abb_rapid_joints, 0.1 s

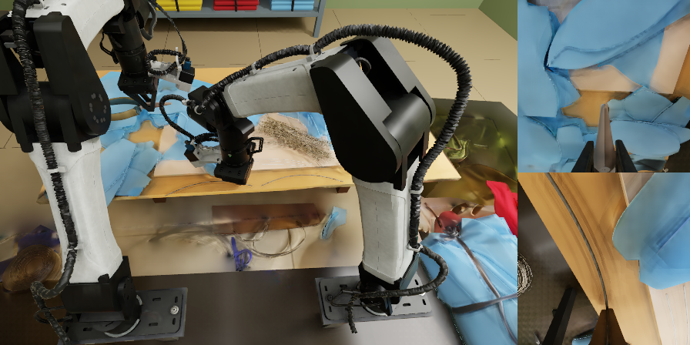R joints 44 116 81 -57 1 -28, 265 19 21, -1 -3 -100, 95 -31 0, 0. L joints -2 126 122 -87 0 86, 422 216 126, -2 0 -100, -100 -4 2, 18. Camera -82 12 548, 57 -7 -82, -7 -100 3
T_ROB_R: MoveAbsJ [43.8,115.8,81.5,-57.4,0.9,-28.3], vmax, fine, tool0;
T_ROB_R: g_MoveTo 0.4;
T_ROB_L: MoveAbsJ [-1.8,126.4,122.1,-86.6,0.0,85.5], vmax, fine, tool0;
T_ROB_L: g_MoveTo 18.4;

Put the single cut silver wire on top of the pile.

T_ROB_R: MoveAbsJ [43.7,109.9,88.2,-68.6,0.1,-26.5], vmax, fine, tool0;
T_ROB_R: g_MoveTo 0.0;
T_ROB_L: g_MoveTo 0.0;
